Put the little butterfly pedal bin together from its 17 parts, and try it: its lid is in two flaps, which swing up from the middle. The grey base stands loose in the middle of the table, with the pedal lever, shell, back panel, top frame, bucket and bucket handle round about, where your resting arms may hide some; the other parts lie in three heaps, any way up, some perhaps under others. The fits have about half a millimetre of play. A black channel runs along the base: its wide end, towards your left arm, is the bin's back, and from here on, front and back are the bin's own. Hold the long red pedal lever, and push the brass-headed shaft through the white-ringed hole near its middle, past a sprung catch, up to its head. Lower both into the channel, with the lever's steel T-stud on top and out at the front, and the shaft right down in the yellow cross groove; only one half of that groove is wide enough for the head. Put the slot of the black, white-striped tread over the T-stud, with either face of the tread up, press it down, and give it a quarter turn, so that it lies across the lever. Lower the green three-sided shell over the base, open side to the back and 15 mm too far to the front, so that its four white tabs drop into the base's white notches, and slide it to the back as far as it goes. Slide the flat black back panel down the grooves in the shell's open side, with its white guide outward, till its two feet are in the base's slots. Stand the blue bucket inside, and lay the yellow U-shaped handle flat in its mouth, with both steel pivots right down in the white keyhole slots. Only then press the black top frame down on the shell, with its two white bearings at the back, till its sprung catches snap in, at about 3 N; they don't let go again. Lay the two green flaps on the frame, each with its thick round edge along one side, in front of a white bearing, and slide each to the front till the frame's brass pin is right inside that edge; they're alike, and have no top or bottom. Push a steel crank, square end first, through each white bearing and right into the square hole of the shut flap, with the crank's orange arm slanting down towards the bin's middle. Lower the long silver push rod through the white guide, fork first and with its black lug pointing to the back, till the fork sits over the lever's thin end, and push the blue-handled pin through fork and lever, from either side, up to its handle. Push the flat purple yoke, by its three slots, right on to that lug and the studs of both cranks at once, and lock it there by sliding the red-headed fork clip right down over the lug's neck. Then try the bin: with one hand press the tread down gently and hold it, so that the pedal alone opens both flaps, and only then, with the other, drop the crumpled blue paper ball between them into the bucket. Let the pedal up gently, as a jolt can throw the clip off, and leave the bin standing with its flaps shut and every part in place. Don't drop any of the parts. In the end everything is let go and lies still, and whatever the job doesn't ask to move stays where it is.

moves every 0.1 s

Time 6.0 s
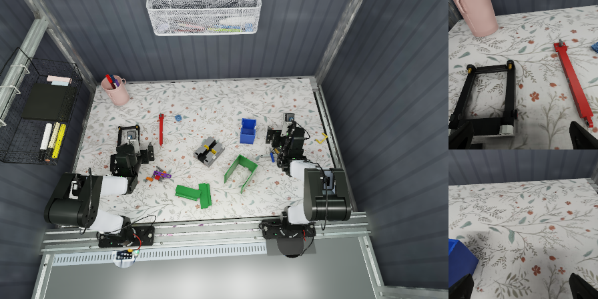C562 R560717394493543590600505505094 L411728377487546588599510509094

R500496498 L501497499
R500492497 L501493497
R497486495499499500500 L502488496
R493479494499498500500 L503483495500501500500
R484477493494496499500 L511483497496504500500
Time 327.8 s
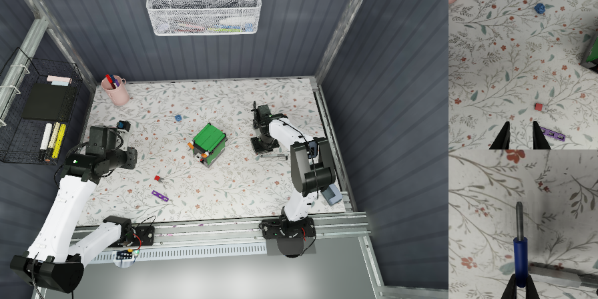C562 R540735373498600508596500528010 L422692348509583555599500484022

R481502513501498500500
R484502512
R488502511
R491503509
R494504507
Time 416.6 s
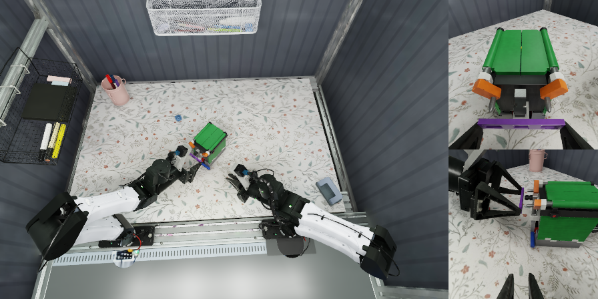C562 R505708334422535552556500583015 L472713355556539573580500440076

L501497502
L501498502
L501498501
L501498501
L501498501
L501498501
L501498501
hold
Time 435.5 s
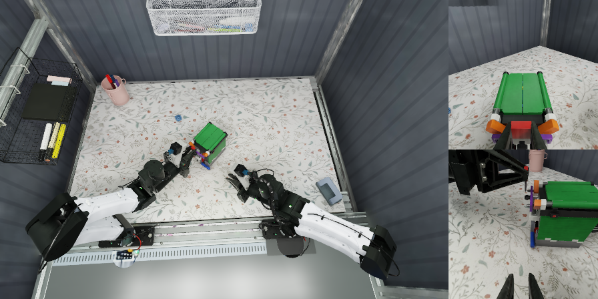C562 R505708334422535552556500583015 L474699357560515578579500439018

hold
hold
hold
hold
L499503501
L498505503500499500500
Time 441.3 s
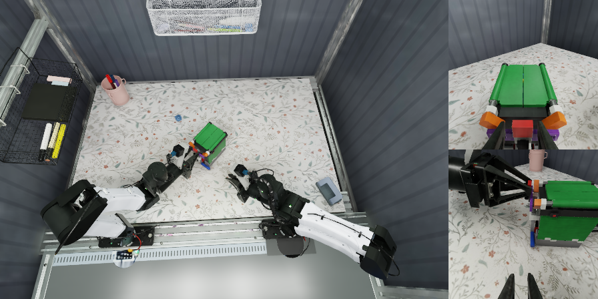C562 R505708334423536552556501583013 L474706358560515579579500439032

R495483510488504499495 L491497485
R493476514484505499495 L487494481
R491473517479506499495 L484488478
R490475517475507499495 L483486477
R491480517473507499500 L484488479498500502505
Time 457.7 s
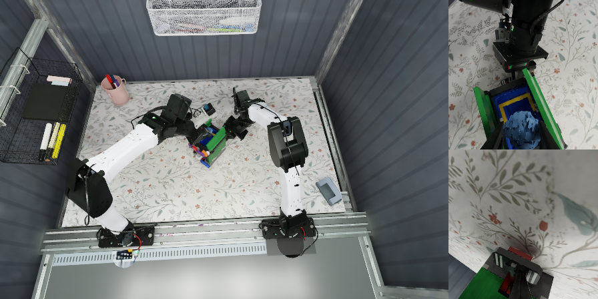C562 R501735389445583494573544447000 L487696374560573534551499414035

L501500502501501499515
L500501502500501499512
hold
L499502501
L500502500
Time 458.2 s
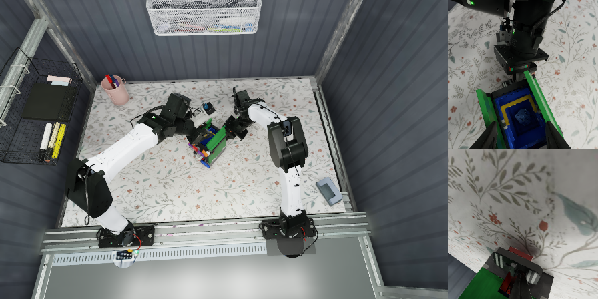C562 R501735389445583494573544447000 L487695374561572534550499413048

L500502500
L500502500
L500502500
L500502500
L500502500
L500502500
L500502500
L500502500
L500502500
L500502500
L500502500
L500502500
L500502500
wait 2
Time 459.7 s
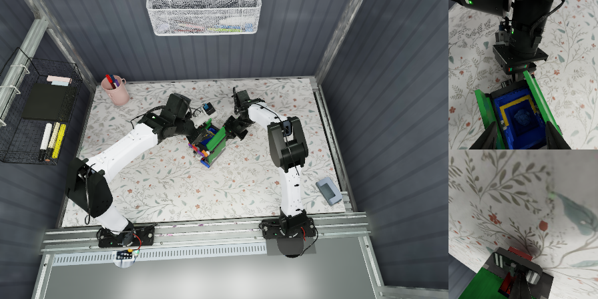C562 R501735389445583494573544447000 L487696374561572533550498413048

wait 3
L500492500
R500498500 L500483500
R500497500 L499478496501499500500
R500497500 L498473494503499499500
R499495500 L489478482505496498500
R498493499 L481476474507493496500
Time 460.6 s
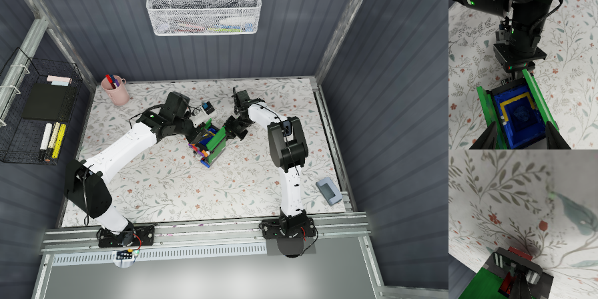C562 R501735389445583494573544447000 L485694372560573533551498414048

R498491499 L475478465510491493500
R499490500 L475479467512490491500
R499489500 L479484475512490491500
R499488500 L479490479512489491500
R499487500 L479494480512489490500
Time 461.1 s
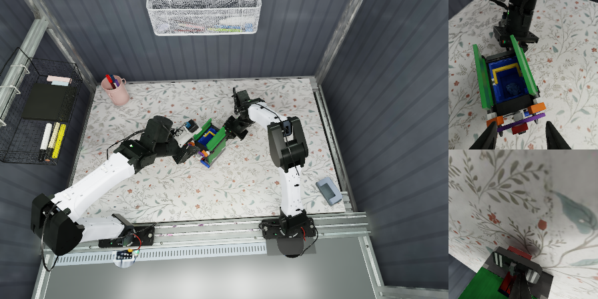C562 R501735389445584493572543446000 L475694356560566545559502419048

R499486500 L478497480512489490500
R498485501 L479497482512489488500
R497484504504499501500 L479499484513489487500
R496482506505499501500 L479502485512489487500
R496481507505499502500 L480506486512489486500
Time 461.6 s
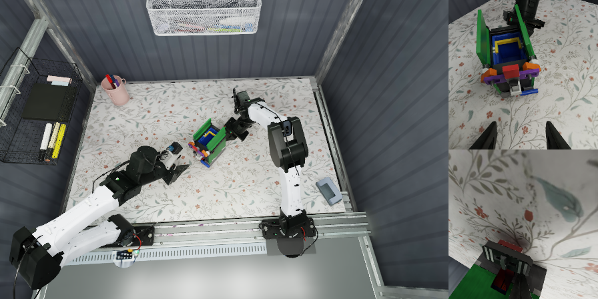C562 R502734386447584490573539444000 L465702344560556557567503426048

R495480507506499502500 L481507488512489486500
R495480507506499502500 L483505491511490486500
R495480507506499502500 L484506493510490486500
R494478507507499502500 L485506495510490485500
R494477508507499502500 L490501498508492489500
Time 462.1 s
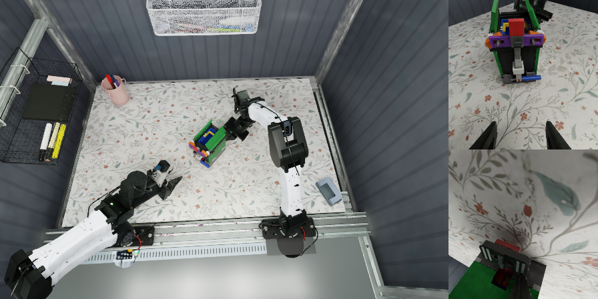C562 R502733386447584489573539444000 L458713337560544566574501432048

R494476507507499502500 L496492503507494492500
R495476508507500502500 L501482507506496493500
R496476509507500502500 L501484506505497495500
R496475509507500502500 L500487505504498496500
R496474510507500502500 L500488504504498496500
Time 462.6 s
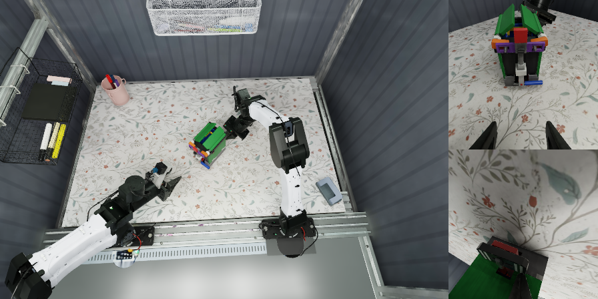C562 R502731386447584489573539444000 L457711337561539569575500434048

R496472509507500502500 L500489504504498497500
R496469509507500502500 L500491503503498497500
R496466509507500502500 L500495502
R496464509507500502500 L500498500
R499462514509499501516
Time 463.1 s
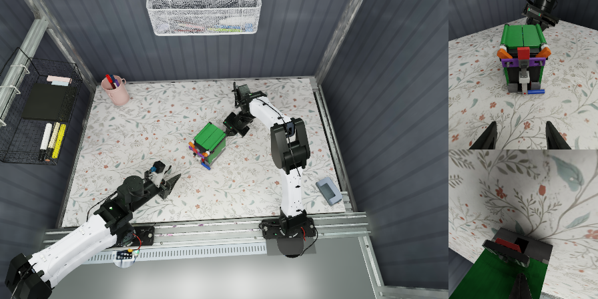C562 R502725387447584490573539444003 L457709339560535572577500436048

R502461519511498500516
R506455525514496499526 L500502499
R510453527515494497517 L500502499
R513459525514494496508 L500502499
R517464522513494495516 L500502499
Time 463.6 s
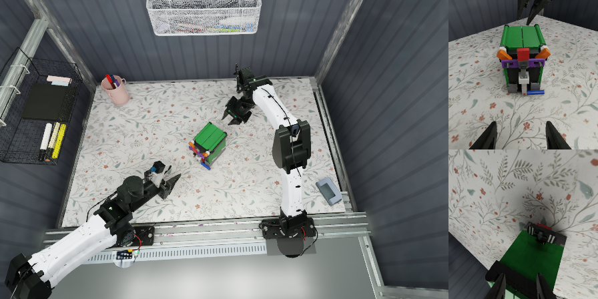C562 R504708395448585501575546453035 L457708339560535572577500436048

R520471518511493493516 L500502499
R518476515510493494509 L500502500
R516473512512492495513 L500502500
R515472508514491496513 L499502500
R512468505518490498507 L500502500
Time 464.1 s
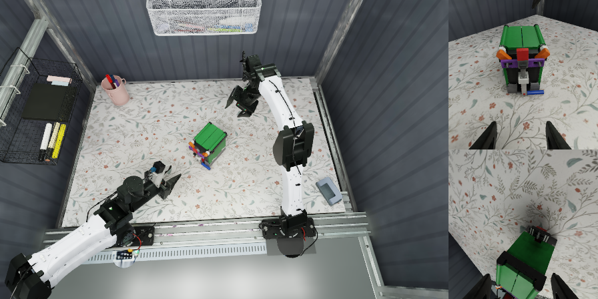C562 R509698399452588506580547463059 L457708338560535572577500436048

R509462503523489501500 L500502500
R506455499528488504500 L500502500
R503450498532487506500 L500502500
R499451498535487507500 L500502500
R496457498535486509500
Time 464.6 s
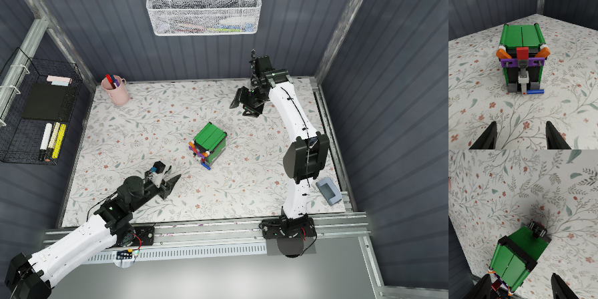C562 R513689393449584519583554485059 L457709338560535572577500436048

R494463495535486509500
R493464495535486509500
R494464493537486509500
R494463492538486509500
R495465489538486509500
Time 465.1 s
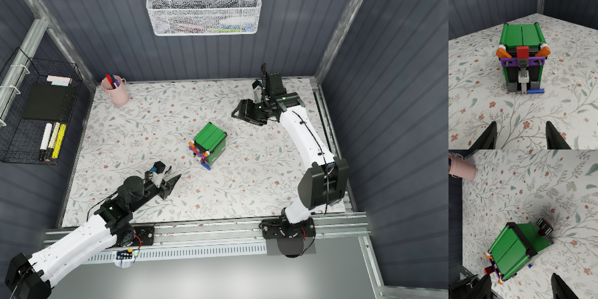C562 R514685383439572533579561513059 L457709338560535572577500436048

R494466488539487508500
R494469486539487507500
R495471484539487507500
R495473482539487506500
R496475481540487506500
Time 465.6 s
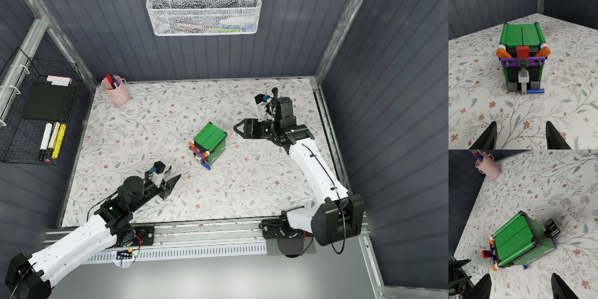C562 R516686371430556544571557541059 L457709338560535572577500436048

R496478479540487505500
R497480478540488504500
R495483476540488504500
R494485474540488504500
R492490474539488502500
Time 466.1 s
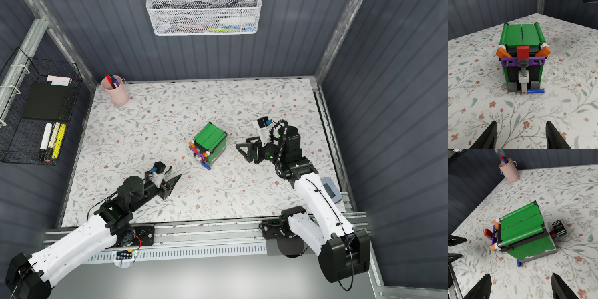C562 R517692358423539551564542564059 L457709338560535572577500436048

R491492473538489501500
R491487482533491501500
R488490483529492501500
R486493483527494500500
R481503480521496497500
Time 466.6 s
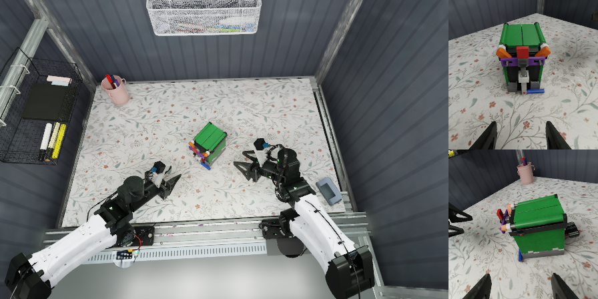C562 R514700347418529549556525579059 L457709338560535572577500436048

R481504483517499495500
R487495494515502496500
R492496499512505496500
R494498499510506495500
R492499496509505495500
